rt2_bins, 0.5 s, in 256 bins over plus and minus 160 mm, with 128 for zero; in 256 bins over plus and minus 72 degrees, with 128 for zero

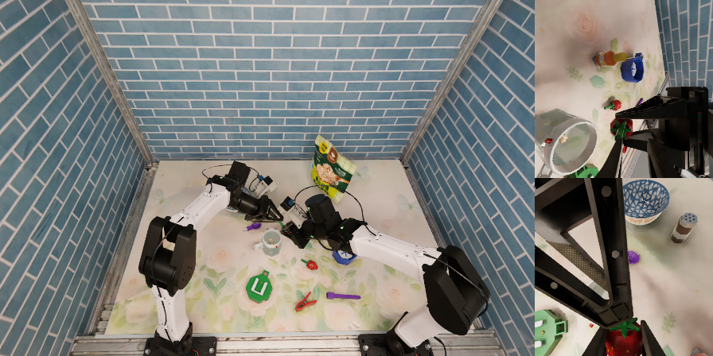R 316 -5 132, 40 61 -68, 79 -60 -8, 28. L 334 23 168, -14 -84 -53, -29 -47 83, 24. Camera -112 71 916, 63 -2 -77, -2 -100 1

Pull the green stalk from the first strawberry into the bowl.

0 128 128 128 128 128 128 181 128 128 128 128 128 128 184
